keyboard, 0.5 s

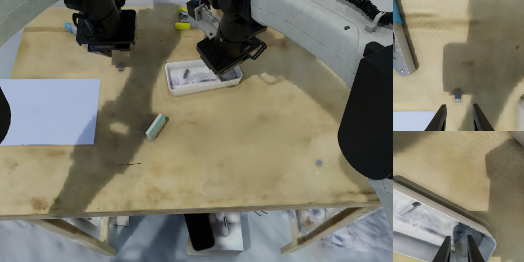R 51 528 418, -12 97 21, 80 -3 59, 20. L -155 510 440, 2 98 19, 100 -2 1, 31. Camera 555, 1 89 45, 100 -1 0

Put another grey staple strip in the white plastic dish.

R> d3 r40 s1 i4 j2 L> a2 f22 s9 k3 e2 j1
